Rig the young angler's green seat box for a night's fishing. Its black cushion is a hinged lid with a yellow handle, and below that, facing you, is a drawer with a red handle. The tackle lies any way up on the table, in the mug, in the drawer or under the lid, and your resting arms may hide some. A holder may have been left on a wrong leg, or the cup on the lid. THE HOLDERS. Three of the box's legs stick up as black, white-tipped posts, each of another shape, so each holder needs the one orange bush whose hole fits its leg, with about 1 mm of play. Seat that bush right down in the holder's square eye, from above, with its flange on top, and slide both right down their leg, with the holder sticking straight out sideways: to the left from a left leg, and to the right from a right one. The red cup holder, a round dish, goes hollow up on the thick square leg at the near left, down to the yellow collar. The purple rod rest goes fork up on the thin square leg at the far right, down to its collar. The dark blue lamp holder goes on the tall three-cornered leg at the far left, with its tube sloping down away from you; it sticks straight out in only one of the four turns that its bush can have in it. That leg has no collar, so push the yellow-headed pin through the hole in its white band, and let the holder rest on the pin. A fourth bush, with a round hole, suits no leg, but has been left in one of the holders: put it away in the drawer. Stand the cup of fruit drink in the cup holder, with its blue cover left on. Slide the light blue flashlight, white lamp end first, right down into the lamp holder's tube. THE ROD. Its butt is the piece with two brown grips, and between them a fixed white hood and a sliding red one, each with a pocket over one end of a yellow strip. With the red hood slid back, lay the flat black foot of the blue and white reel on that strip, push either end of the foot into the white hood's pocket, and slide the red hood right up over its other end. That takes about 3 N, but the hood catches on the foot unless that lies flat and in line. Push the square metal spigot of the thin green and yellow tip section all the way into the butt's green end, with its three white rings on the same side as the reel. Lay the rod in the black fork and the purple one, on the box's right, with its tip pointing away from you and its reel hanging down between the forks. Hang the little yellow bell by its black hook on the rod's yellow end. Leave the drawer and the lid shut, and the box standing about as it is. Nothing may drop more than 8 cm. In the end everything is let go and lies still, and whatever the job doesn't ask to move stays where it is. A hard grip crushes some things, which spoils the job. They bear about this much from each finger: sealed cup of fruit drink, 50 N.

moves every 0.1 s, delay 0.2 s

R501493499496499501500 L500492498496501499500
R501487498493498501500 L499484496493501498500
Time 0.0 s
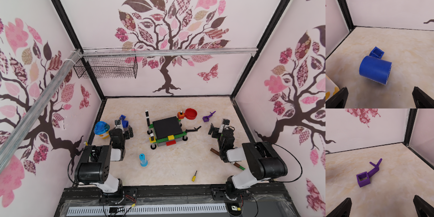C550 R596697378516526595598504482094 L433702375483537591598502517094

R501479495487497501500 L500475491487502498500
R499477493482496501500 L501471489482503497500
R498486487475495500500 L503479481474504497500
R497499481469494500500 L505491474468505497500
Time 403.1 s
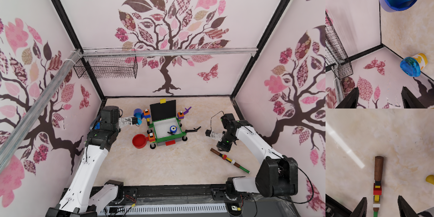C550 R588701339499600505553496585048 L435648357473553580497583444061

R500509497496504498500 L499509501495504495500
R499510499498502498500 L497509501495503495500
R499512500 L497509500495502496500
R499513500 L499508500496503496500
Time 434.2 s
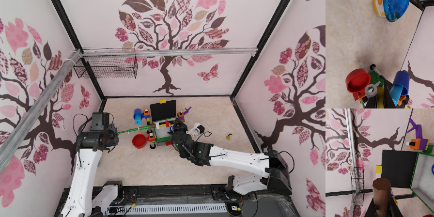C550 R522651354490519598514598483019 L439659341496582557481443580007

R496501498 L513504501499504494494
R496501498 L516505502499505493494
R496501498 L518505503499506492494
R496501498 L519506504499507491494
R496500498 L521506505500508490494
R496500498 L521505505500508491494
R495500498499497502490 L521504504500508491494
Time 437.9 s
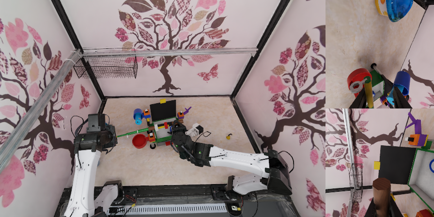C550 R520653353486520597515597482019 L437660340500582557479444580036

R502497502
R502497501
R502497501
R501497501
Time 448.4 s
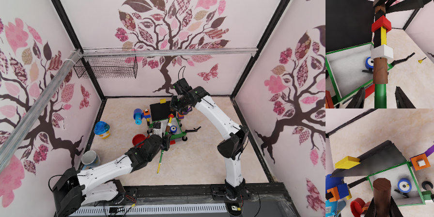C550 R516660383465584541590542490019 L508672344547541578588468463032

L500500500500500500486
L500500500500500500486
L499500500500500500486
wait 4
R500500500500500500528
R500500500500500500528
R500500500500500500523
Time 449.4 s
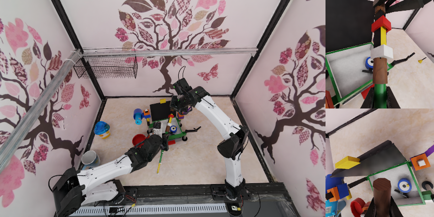C550 R516660383465584541590542490021 L508672344547541578587468463015

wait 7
R506486494501500501500
R511471488502500502500
R510463476
R508459466503500501500
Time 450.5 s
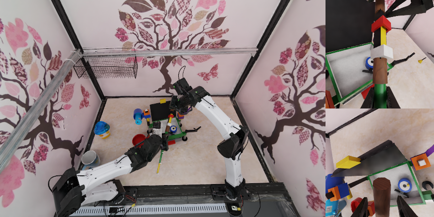C550 R517659382465584541590542490046 L508672344548541578587468463015

R504473462501500500500
R500485464
R498497471500500498500
R499505479499500497500
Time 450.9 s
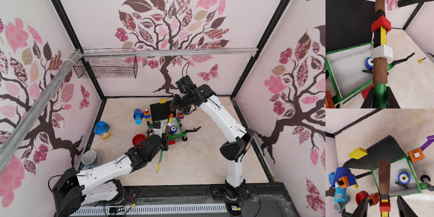C550 R518650376463583542589545490046 L508672344548541578587468463015

R499503487
R500500489
R500496489502500499500
R500494488
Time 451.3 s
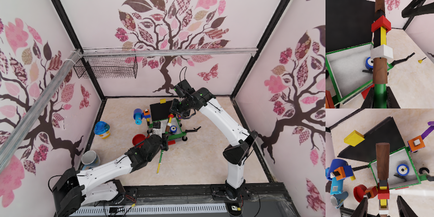C550 R517653370465585539590542489046 L508672344548541578587468463015

R500494487
R501496487502500499500
R501495490
R501493493503500500500
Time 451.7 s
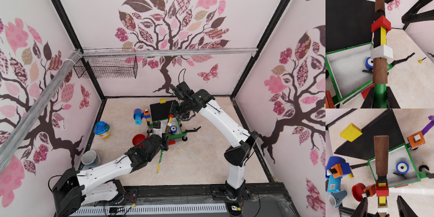C550 R517655368466586538591541489046 L508672344548541578587468463015

R502494494503500499500
R502494495503500499500
R501493495503500500500
R501493495503500500500
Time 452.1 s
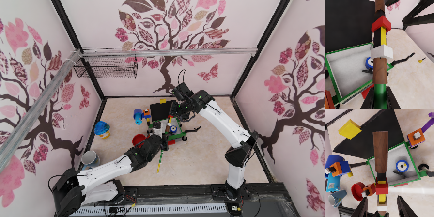C550 R516655367466586538591540489046 L508672344548541578587468463015

R501494495
R501495498
R501498500
hold
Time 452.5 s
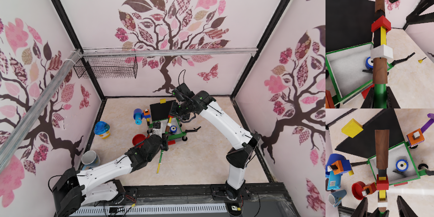C550 R517653365466585540591541490046 L508672344547541578588468463015

R500502501
hold
hold
hold
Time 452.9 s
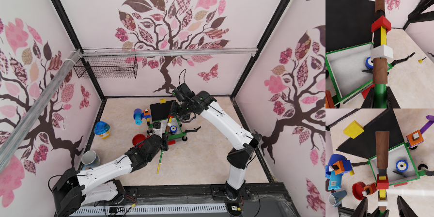C550 R517653365466585540591541490046 L508672344547541578588468463015

R497508503
R495514505
R495514506
R495511507
R494508507
R495509507
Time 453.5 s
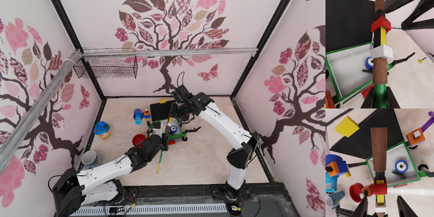C550 R516657366467586540591540490046 L508672344547541578588468463015

R495509506501501500500
R496507506
R496508506
R495509505
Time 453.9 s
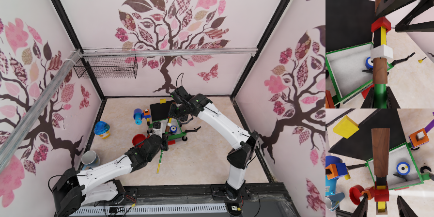C550 R515659368467585540591540490046 L508672344547541578588468463015

R496509505
R496508504
R497507503
R497507502
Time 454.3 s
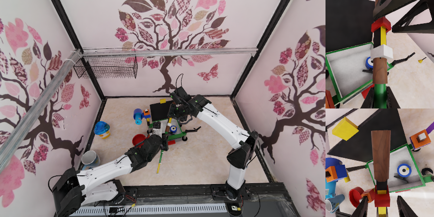C550 R514660369467585541591541490046 L508672344547541578588468463015

R498507502
R498507501
R498507501
R498507501
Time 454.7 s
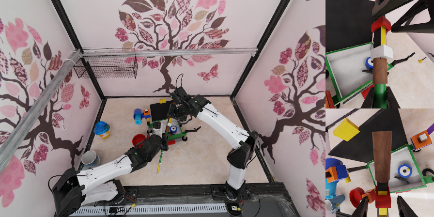C550 R514660369466584542591541490046 L508672344547541578588468463015

R498506501
R498506501
R499505501
R499502500
R500500500
hold
R500499500500500500460
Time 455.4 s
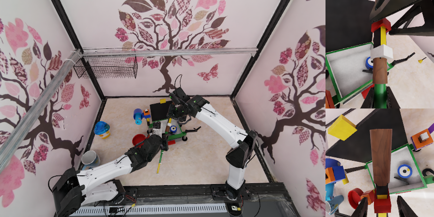C550 R514662369467585541591540489046 L508672344547541578588468463015

R500499500500500500460
R500499500500500500474
R500499500500500500479
R500499500500500500479
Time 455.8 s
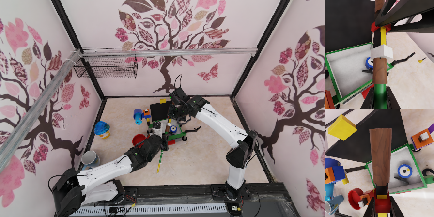C550 R514662369467585541591540489022 L508672344547541578588468463015

R500499500500500500479
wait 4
R502498502
R504497504
R506495505
R507494506
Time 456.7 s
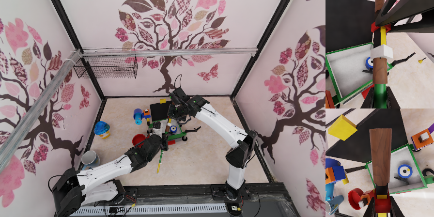C550 R514662369467585541591540489022 L508672344547541578588468463015

R508494507500499501490
R508494507 L501501499
R509494510 L501502499
R509493512 L500502499
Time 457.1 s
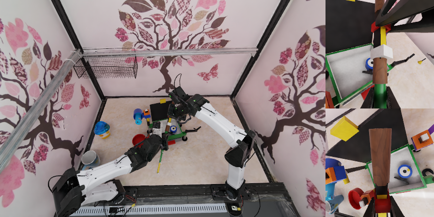C550 R513661370467585540591540490022 L508672344548540578587468463015

R509493512 L500502499
R509493512 L500502500
R509493512 L499502500
R509493511 L499502500
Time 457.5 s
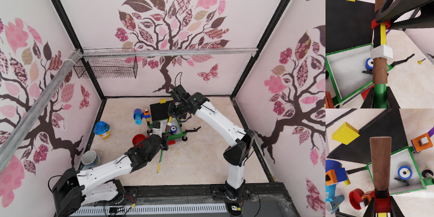C550 R514660371467585540591540490022 L508672344548540578587468463015

R510493512 L500502499
R510493512 L500502499
R510493512 L499502500
R510493512 L499502500
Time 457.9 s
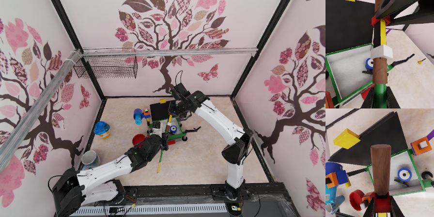C550 R514660373467586540591540490022 L508672344548540578587468463015

R510493513
R510493512
R510493511
R511493510
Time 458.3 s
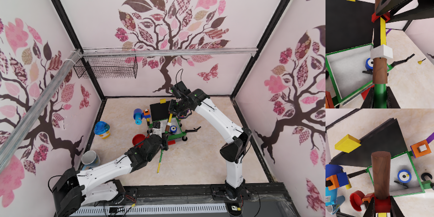C550 R515659375466586539591540490022 L508672344547540578587468464015

R508494509
R506496509503501500490
R504497508504501500490
R504497508504501500490
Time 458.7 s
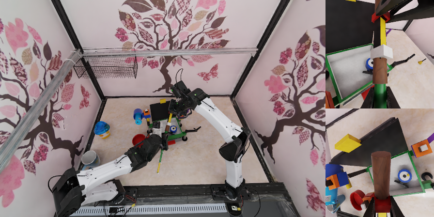C550 R515659375466586538591540490022 L508672344547540578587468464015

R504497508504502500490
R504497508504501500490
R504498508504501500490
R504497508504501500490
R504497508504502500490
R505496508504502500490
R505495508504502500490
R505494507504502500490
R506493507504502500490 L502498500
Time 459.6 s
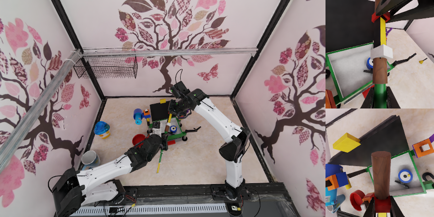C550 R514660375465586537591541490022 L507673344547541578588468465015

R506493507504502500490 L502498500
R504495504503501500490 L502498500
R502497502502501500490 L502498500
R501499500501500500490 L502498500
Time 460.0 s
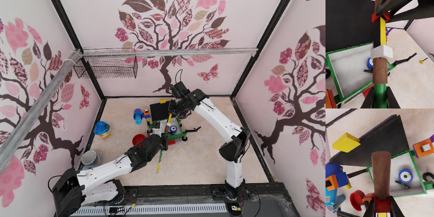C550 R514661375465586537591541490022 L507673344546542578588468465015

R500501498500500500490 L502498500
R500501498 L502498500
R500501498499500499529 L502498500
R500501498499500499529 L502497500
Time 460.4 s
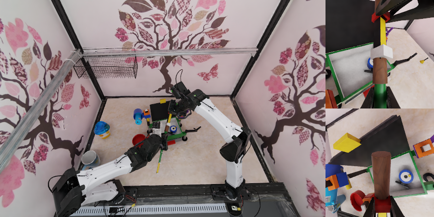C550 R514661375465586538591541491022 L507673344546542578588469465015

R500501497499500499523 L502497500
R495502490496498501500 L500495502501498497490
R492504486494496502500 L500494503501498497490
R492504486494496502500 L500494503501498497490
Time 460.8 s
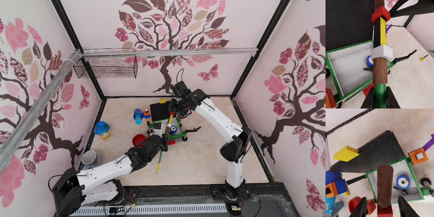C550 R516660379468584543591540489049 L508674343547543577588471463015

R494504487494496502500 L500494503501498497490
R495503489495497501500 L500495503501498497490
R496502491496498501500 L500495503501498497490
R497501494 L500495503501498498490
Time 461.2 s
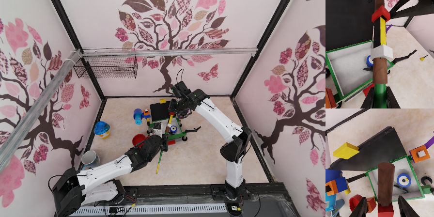C550 R515660377467585541591540490049 L508674343547543577588470463015

R498500498 L500496502
L500498502
L500499501
hold
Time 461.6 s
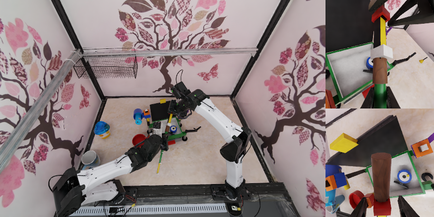C550 R515661375466586537591541490049 L508672344547541578588469464015

hold
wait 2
R505487496
R510474491502501500500
R512472490
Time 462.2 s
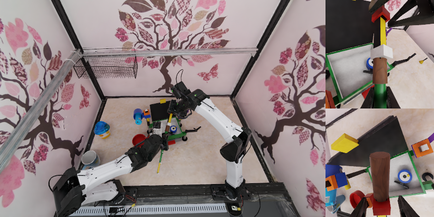C550 R515660375465586538591541490049 L508672344546541578588469464015

R515476488
R518479487
R516484490
R512492493
